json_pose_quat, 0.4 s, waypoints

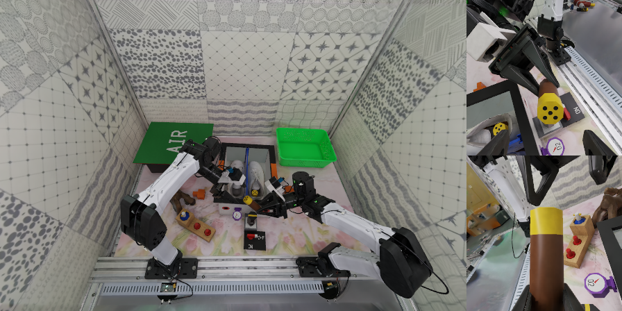R 159 -35 214, -20 97 -15, 88 11 -46, 26. L 195 45 273, -36 -78 -52, -89 46 -8, 67. Camera -132 80 886, 63 -2 -77, -1 -100 2
{"right": {"position": [0.159, -0.035, 0.214], "rotation": [0.589, -0.608, -0.456, -0.275], "gripper": 0.026}, "left": {"position": [0.195, 0.045, 0.273], "rotation": [0.401, 0.438, -0.753, 0.283], "gripper": 0.067}}

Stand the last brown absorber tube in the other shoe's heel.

{"right": {"position": [0.159, -0.035, 0.213], "rotation": [0.588, -0.609, -0.455, -0.275], "gripper": 0.000}, "left": {"position": [0.189, 0.038, 0.276], "rotation": [0.386, 0.446, -0.751, 0.298], "gripper": 0.068}}
